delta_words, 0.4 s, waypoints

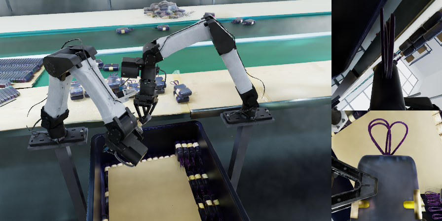R -76 615 785, -9 89 -45, 22 46 86, 60. L -107 634 761, 26 40 88, -61 -63 47, 25. Camera 697, 0 60 80, 100 0 0

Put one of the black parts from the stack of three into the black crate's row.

R right 0 tipaway 0 open 24 L right 0 tipright 1 close 11
